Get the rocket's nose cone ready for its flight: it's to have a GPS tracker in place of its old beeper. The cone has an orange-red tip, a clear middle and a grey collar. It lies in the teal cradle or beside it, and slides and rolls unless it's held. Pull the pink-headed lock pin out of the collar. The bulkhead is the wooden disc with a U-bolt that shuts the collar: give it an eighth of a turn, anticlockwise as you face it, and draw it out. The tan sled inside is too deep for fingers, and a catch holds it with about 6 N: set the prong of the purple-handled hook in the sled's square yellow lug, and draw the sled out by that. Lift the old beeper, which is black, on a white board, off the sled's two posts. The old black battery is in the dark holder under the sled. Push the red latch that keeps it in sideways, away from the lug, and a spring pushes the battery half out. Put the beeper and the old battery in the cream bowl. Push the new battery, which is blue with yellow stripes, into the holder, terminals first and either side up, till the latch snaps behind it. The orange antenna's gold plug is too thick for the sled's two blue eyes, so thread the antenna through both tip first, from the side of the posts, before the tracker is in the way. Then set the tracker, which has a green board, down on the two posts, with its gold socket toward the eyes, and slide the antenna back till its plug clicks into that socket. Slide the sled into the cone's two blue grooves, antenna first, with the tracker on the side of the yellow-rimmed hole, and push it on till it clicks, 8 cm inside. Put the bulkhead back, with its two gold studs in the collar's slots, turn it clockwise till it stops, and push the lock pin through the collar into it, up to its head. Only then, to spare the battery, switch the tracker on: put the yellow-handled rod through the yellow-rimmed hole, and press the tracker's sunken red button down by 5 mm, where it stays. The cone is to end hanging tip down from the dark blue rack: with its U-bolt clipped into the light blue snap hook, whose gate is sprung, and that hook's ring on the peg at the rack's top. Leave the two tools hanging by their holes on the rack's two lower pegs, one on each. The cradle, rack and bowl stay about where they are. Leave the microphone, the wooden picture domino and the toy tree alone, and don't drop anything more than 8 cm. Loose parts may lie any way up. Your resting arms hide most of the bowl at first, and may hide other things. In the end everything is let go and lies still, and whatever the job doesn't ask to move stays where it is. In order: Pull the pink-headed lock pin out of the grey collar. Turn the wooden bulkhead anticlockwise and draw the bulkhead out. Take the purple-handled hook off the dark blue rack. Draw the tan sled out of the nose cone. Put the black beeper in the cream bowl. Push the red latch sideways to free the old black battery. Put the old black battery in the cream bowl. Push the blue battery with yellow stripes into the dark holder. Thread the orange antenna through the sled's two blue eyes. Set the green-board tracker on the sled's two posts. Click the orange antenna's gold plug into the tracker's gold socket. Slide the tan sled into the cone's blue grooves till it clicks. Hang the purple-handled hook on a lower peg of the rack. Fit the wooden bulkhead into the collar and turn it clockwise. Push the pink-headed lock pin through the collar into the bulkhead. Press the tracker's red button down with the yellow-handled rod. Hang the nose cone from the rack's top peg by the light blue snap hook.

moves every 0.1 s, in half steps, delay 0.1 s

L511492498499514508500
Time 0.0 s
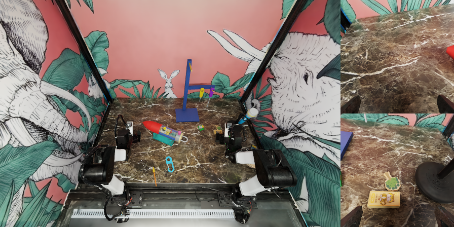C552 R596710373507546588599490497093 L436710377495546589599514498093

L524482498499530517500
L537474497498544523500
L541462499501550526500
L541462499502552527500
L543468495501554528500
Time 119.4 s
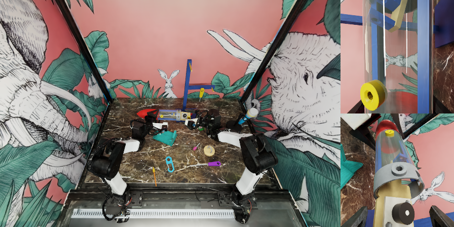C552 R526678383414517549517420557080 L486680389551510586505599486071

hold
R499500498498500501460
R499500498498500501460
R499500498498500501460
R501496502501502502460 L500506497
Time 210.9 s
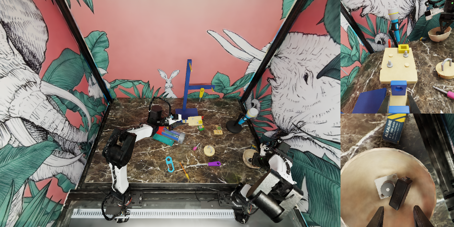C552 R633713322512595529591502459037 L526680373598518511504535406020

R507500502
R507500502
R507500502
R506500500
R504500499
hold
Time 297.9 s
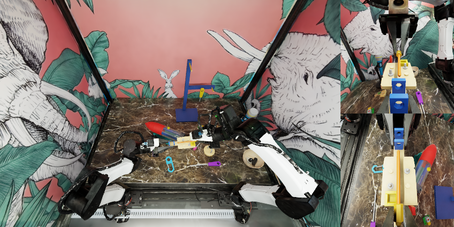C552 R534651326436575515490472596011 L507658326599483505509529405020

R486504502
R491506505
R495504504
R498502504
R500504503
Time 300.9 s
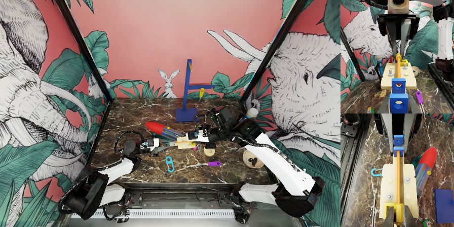C552 R530652326435575515490472596011 L507658326598483505509529405020

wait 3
R494500500
R487500500
R484500500
R483500502
R484498500
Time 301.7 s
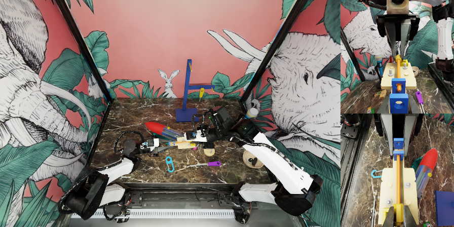C552 R528653326435574514490473596011 L507658326599483505509529405020

R487498500
R487498500
R487498500503502500491
R489496502
R486496502
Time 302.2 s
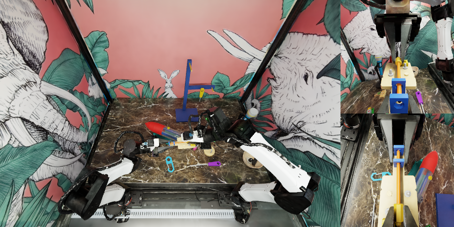C552 R524653326434574514490472596011 L507658326599483504509529405020

R484496503
R481494503
R483494502
R484492503503502500491
R486492502
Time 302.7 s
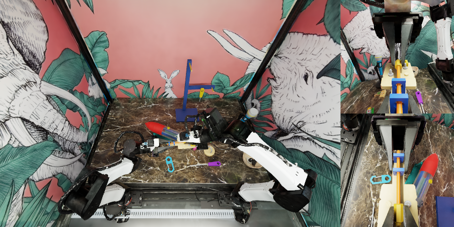C552 R521654326434574514489472595011 L507658326599484504509529405020

R484492503
R484492503
R483492502
R484492503
R489492502
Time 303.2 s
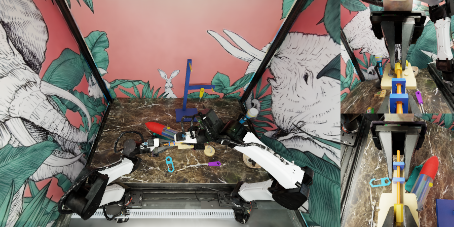C552 R517654325434574514489472595011 L507658326599484504509529405020

R487492503501502502491
R487492503
R483492502
R481492503501500502491
R486492502
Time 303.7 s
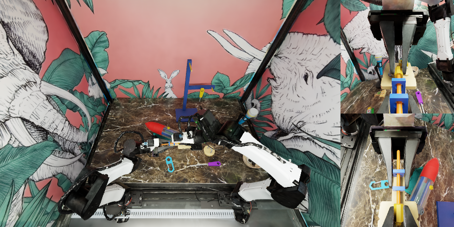C552 R514654325434573514490472595011 L507658326599484505509529405020

R487494500
R487496500501500502491
R484498500
R484500500500500503491
R489498499
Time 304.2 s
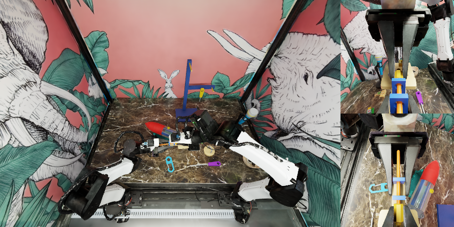C552 R512655325433573514489472595011 L507658326599483505509529405020

R493498501
R496498501
hold
hold
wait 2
R498498501500500500521
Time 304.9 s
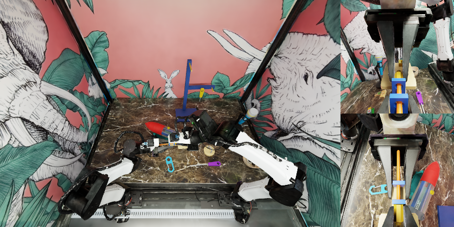C552 R511655325433573514490472596011 L507658326598483505509529405020

R498498501500500500521
R498498501500500500516
R501494502
R501490502
R501490502
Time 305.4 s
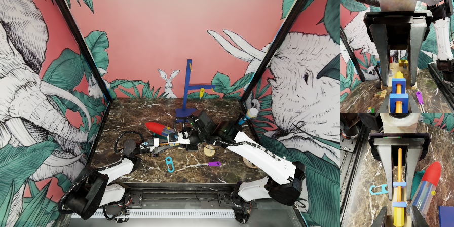C552 R510656325433573513489473596030 L507658326598483505509529405020

R503492500
R503494500
R503496500
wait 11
R524472485500498500500
R547442472500494500500
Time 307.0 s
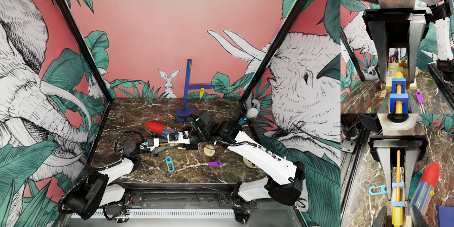C552 R510654325433573513489473596030 L507658326598483505509529405020

R574426479498498501517
R590428488498504501517
R579466519492516499509
R556498544487524498500
R529518543486520496500
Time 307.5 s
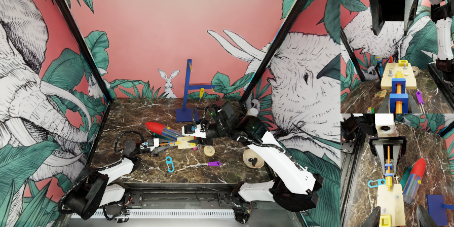C552 R525639326431569521499469595046 L507658326598483505509529405020

R519522555486526499500
R516516568486532502500
R513512560489530502500
R513512570493536504500
R516514576493542504500
